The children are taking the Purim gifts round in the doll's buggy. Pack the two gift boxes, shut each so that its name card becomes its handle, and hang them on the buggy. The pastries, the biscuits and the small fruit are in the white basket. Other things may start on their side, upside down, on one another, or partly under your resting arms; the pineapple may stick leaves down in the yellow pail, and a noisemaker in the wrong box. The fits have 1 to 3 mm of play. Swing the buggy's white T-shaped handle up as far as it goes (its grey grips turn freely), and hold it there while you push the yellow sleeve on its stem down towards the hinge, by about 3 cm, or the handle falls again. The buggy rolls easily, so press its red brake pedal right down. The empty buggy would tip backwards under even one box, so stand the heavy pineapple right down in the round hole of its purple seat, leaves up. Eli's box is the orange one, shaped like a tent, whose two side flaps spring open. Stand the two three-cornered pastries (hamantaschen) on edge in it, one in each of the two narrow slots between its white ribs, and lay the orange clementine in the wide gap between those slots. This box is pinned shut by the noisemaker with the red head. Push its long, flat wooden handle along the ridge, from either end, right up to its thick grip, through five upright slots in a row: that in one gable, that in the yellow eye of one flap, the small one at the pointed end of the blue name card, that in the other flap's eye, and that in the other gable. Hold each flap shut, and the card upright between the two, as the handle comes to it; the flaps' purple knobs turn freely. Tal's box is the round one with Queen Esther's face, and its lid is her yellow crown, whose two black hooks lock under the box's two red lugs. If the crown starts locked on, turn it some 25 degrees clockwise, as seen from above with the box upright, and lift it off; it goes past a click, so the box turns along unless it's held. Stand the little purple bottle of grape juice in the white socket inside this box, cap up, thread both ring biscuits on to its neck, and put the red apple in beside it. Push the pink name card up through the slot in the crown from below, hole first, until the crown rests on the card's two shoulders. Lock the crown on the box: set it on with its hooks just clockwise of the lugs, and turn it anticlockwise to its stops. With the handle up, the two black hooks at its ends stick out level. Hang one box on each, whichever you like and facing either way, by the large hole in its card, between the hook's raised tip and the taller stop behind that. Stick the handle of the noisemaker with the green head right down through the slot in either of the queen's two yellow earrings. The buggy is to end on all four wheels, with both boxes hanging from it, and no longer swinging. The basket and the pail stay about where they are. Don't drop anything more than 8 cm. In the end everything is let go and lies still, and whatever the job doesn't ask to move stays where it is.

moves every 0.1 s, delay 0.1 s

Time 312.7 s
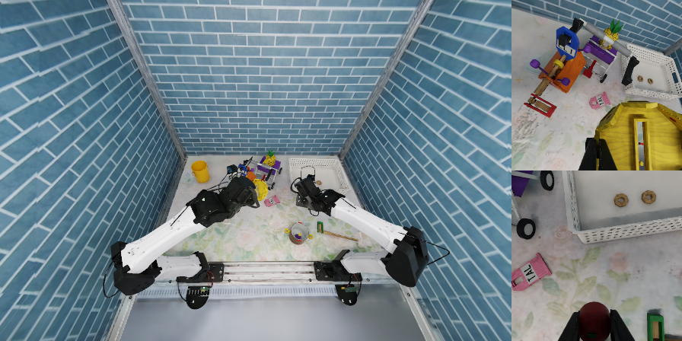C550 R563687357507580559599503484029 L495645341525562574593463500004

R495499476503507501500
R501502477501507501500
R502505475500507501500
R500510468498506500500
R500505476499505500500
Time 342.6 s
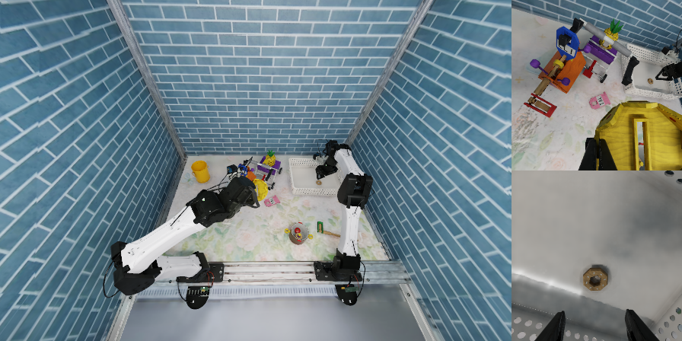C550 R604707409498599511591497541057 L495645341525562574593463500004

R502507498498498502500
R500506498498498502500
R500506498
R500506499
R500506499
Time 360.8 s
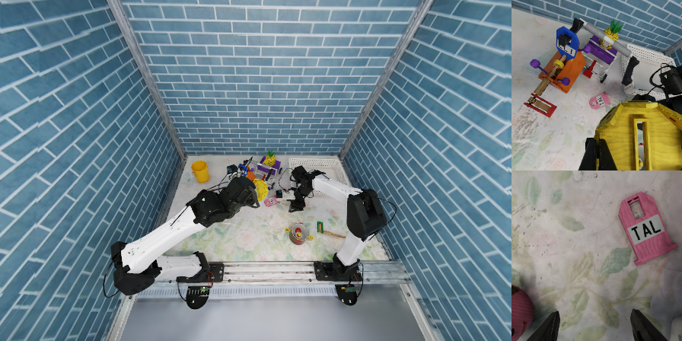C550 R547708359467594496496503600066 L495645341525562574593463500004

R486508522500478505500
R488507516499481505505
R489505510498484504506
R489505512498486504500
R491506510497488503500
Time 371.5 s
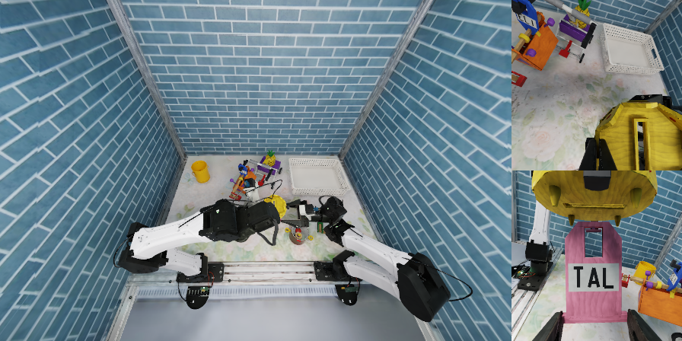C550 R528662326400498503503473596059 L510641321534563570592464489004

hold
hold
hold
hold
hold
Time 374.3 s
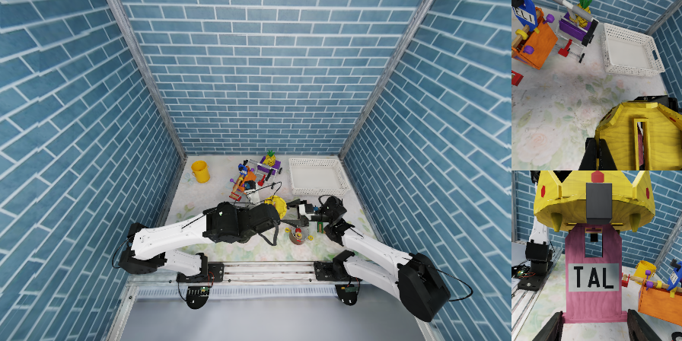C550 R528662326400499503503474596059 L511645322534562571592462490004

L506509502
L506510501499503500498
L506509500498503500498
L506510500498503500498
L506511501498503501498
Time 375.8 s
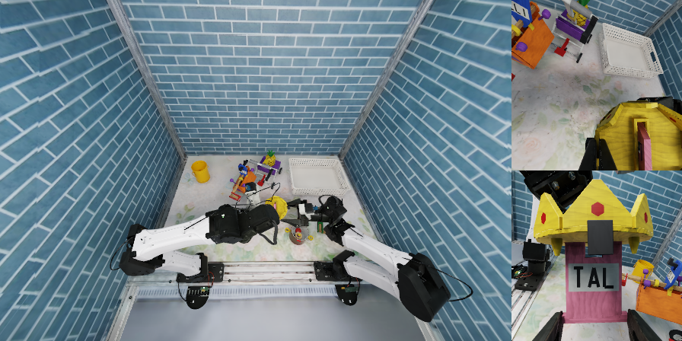C550 R528662327400499504505473596059 L513648324536561571591459489004

L504509502499503503498
R500502499 L503510503499502503498
R500503500 L503511504499502502498
R500503501 L504512504
R500503501 L504512504
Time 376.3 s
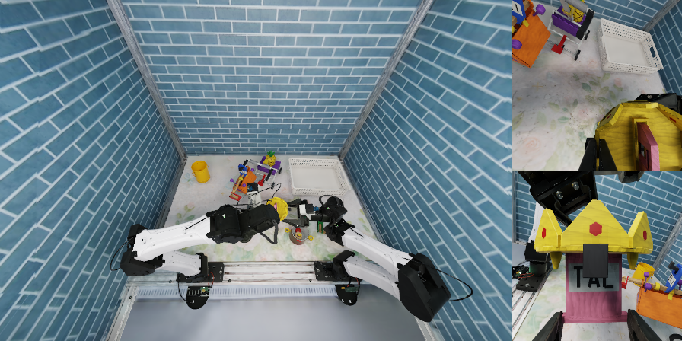C550 R528661326400498503503472596059 L514650324537562569591460487004

R500502501 L504511505
R500502501 L504511505
R500502501 L504511504
R500502501 L504511505
R500502501 L504512505
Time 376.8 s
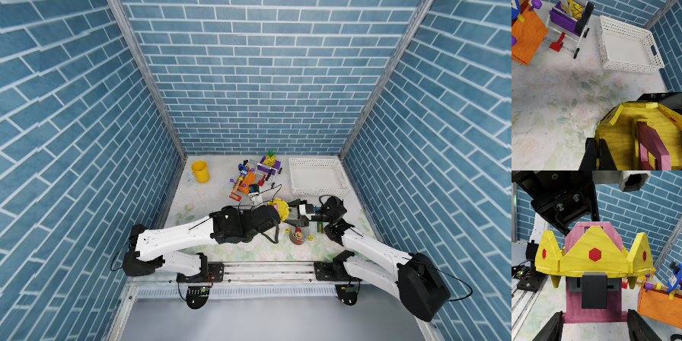C550 R528661326400498503503472596059 L515652324537562569591460487004

R500502501 L504512505
L505512505
L505513505
L505513505
L506513505
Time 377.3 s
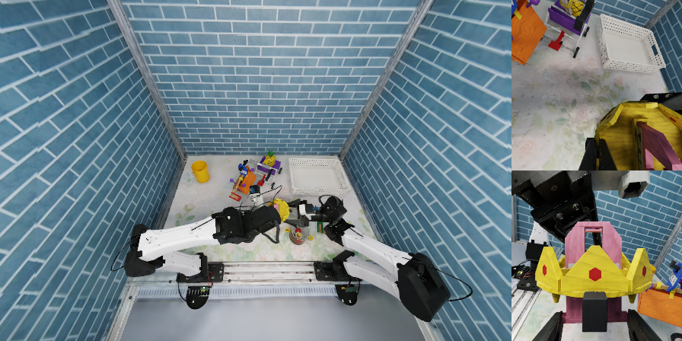C550 R528662326400498503503473596059 L516655325537562569591460487004

L506513504
L506512504
L506513504
L506513504
L506512504
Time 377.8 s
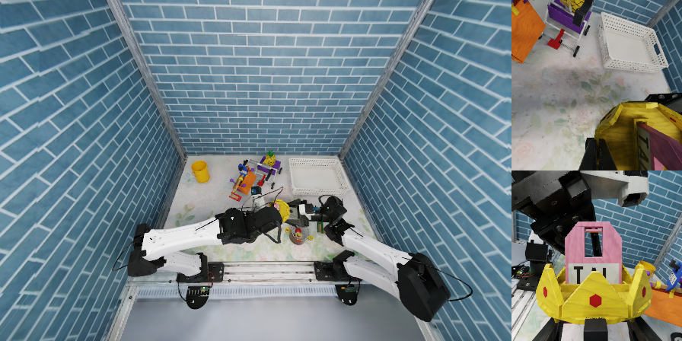C550 R528662326400498503504473596059 L517658326537562569591460487004

L505510503
L504508502
L503506502
L503505502
L503506502
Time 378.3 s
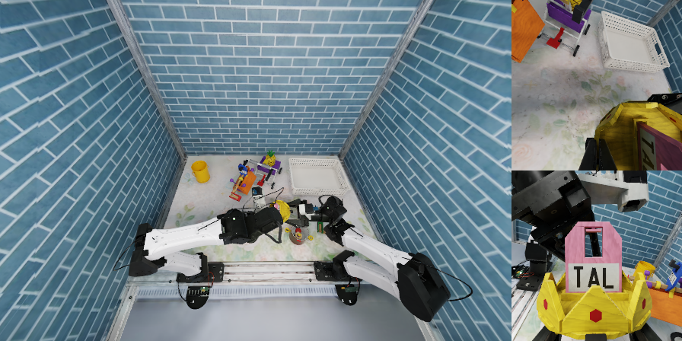C550 R528662326400498503504473596059 L517659326537562569591460487004

L502505501
L502504501
hold
hold
hold
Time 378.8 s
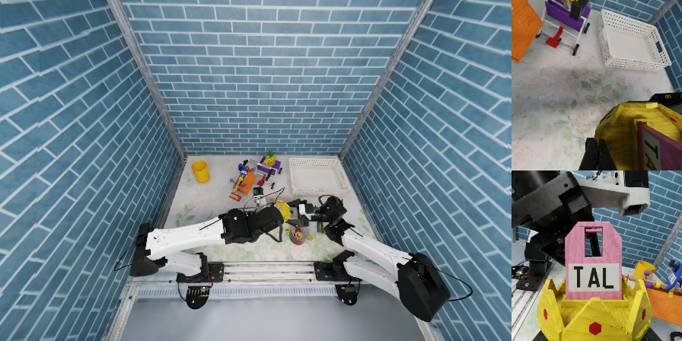C550 R528662326400498504504473596059 L518661327537562569591461486004

hold
L500501499500500500516
L500500499500500500516
L496493490500501501512
R501501502 L490485480
R501501503 L485480478505507501505
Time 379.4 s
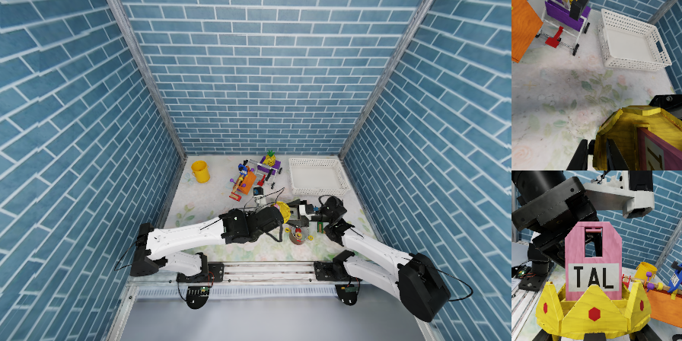C550 R528662325400498502502473596059 L518661327537562569591461487018

R501501503 L481474480510513500505
R501500503 L476475489513516499508
R501500503 L478480493516519501505
R500500502 L485485494516522503508
L491486493516524503505
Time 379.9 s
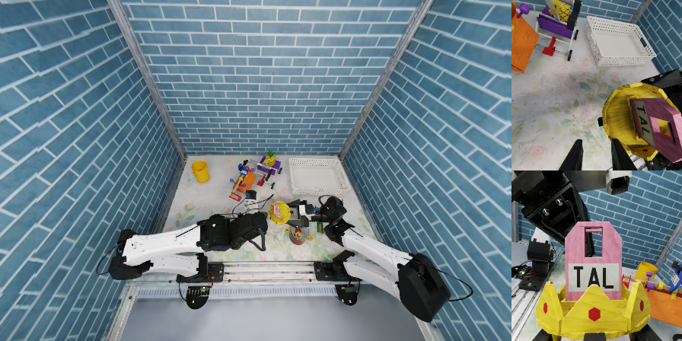C550 R528662325400498502502473596059 L510655320547555569588465467028

L494486493516525503508
L497485491516526502505
L501485491516528501507
L504486490516528501505
L507486490516529500507
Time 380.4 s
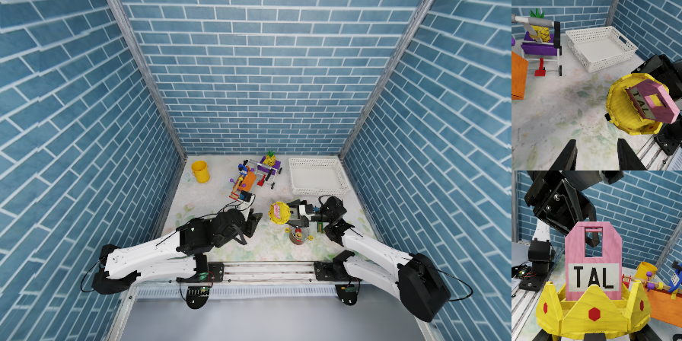C550 R528662325400498502502473596059 L505653320562546564578477441039

L510486488517531499505
L513485489517531499507
L516485488517532498505
L519485487518533498506
L520485487518533497500
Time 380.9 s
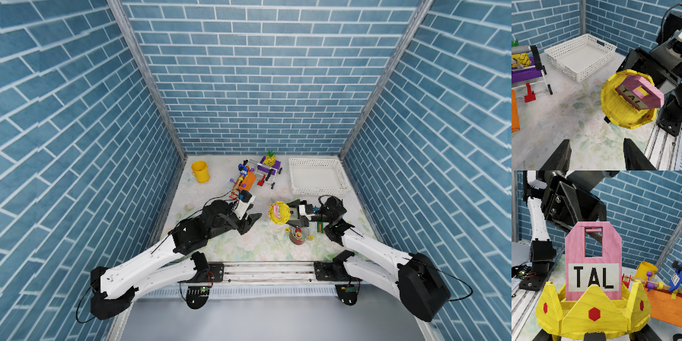C550 R528662325400498502502473596059 L504651322576538552559491420050

L521485486518533497506
L522485487518533496500
L521486487518533496506
L519485486517531495500
L515485485515526495500
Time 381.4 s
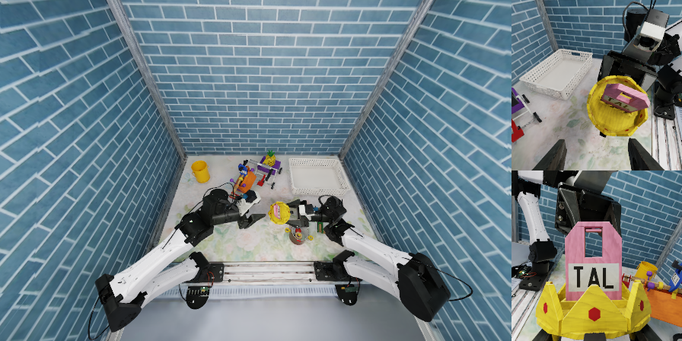C550 R528662325400498502502473596059 L509651324589532533533505406058

L513483484514524495500
L511482486515524495500
L510482488514521495500
L510479489513520494506
L509477488513519494506
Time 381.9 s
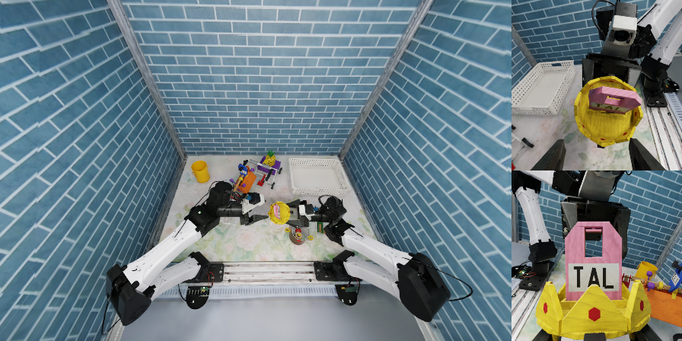C550 R528662325400498502502473596059 L513654324594531515511515402061

L506475489511515494500
L504478489508511494500
L502480489506508495500
L502482490504506495500
L502483491503505496500
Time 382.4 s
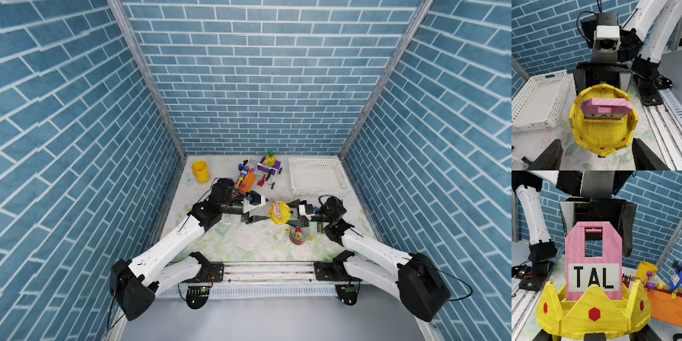C550 R528662326400498502502473596059 L514652323596529507501522403065

L502483492503505496500
L501484493503504496500
L501489494502503497500
L500495496
L500498498
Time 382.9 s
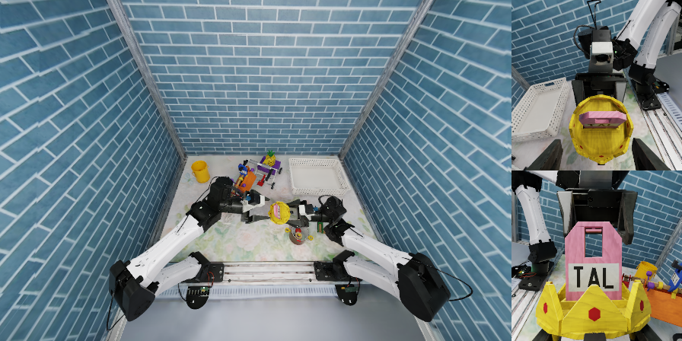C550 R528662326400498502503473596059 L515648322597525504498525403065

hold
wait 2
L505501498
L510502496501499499500
L515504497
L516507501500497500500
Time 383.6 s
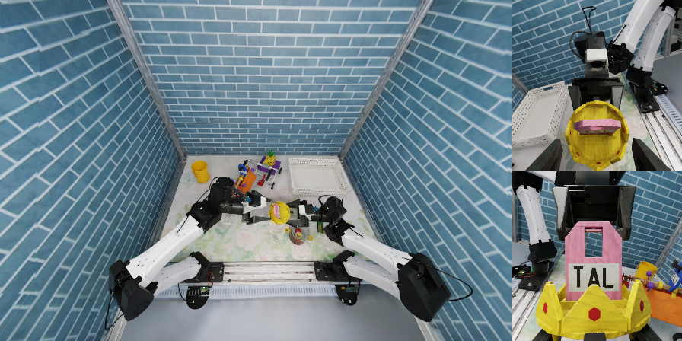C550 R528662326400498502503473596059 L516647320597523502496527404065

L514512505499495501500
L512515508497495502500
L510516508497495502500
L509516508497495502500
L509516507497496502500
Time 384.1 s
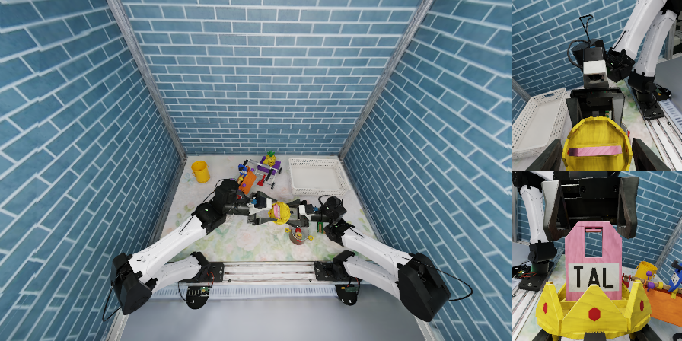C550 R528662326400498502503473596059 L521646319598521503497530405065

L510517506496496503500
L508516506496496503500
L505515506496496503500
L502513506497496503500
L501513505497496503500
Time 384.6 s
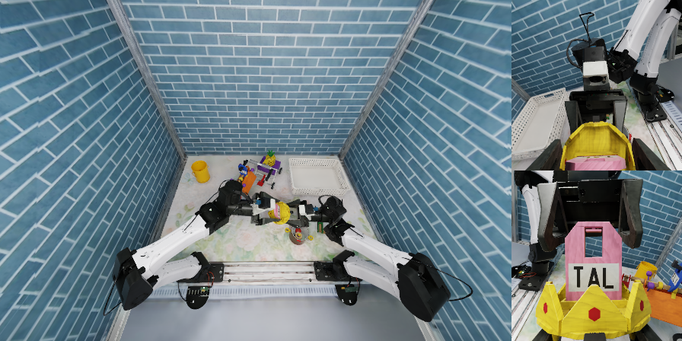C550 R528662326400498502503473596059 L524647319598521504497530405065

L501513505497497503500
L501513504497497503500
L501513504497498502500
L501510502497498502500
L500505501
